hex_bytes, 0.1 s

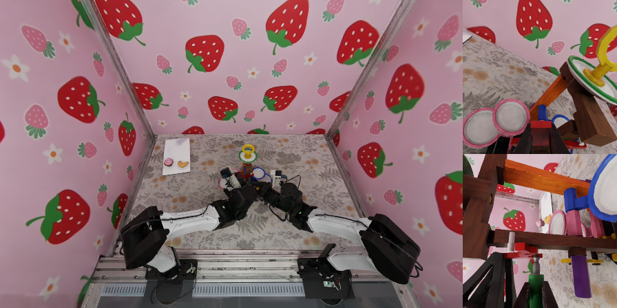R 83 708 404, -74 22 64, 30 96 2, 13. L 23 674 429, 2 22 97, 88 -47 9, 17. Camera 886, -1 78 63, 100 1 0

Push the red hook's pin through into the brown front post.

81A801819800800800FFF8027FD802800800800FFF
